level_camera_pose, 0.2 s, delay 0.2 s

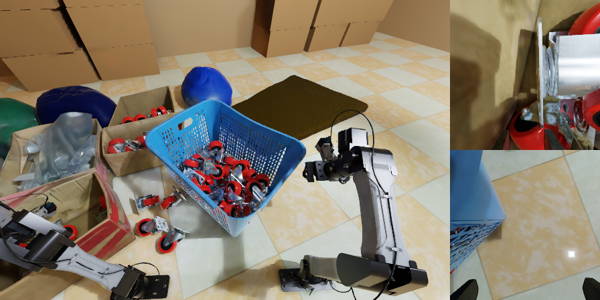R 347 535 384, -4 89 46, 100 2 5, 92. L -749 725 235, -28 95 11, 77 30 -56, 32. Camera 833, 1 73 68, 100 -1 0
R587634346496589546600502505092 L313681309472595511577530444032

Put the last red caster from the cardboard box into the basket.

L314688309476596512578526443032
